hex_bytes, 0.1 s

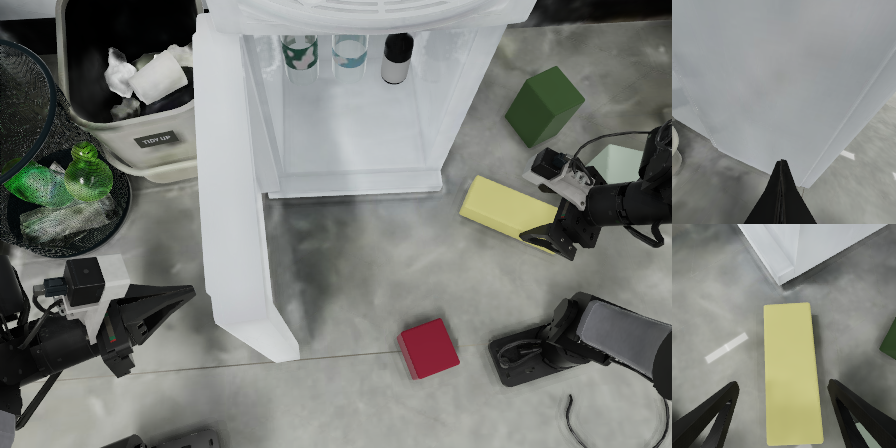R 315 670 273, -51 82 25, 48 2 88, 91. L -169 506 107, 87 24 43, 47 -13 -87, 0. Camera 745, 0 94 35, 100 0 0

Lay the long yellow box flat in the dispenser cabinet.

7F48077FE7FD7E0805001800800800800800800FFF
